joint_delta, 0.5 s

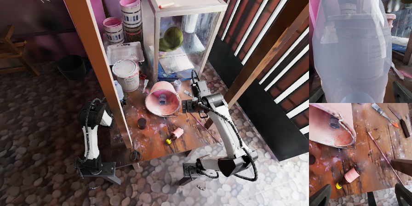R joints 20 76 89 -77 6 15, 274 -233 267, 45 4 -89, 6 -100 -2, 94. L joints -8 125 41 87 4 0, 490 228 102, 98 -21 4, -21 -98 0, 93. Camera -172 -15 973, 56 -1 -83, 1 -100 2

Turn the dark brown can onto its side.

R608421313728533532500 L514302401381513498501
